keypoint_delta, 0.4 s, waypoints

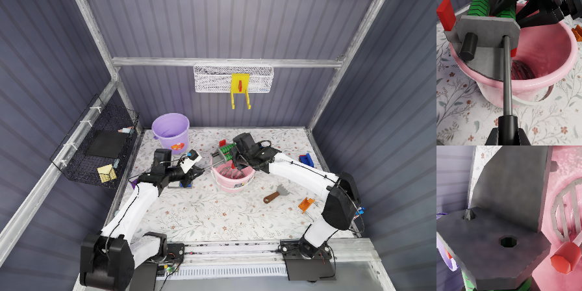R 72 667 503, -34 70 62, 36 71 -61, 30. L -78 667 414, 76 50 42, 51 -6 -86, 16. Camera 878, 1 76 64, 100 -1 0

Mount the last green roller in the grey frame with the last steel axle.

R501501500502503497499497502 L543499527490503515507499489
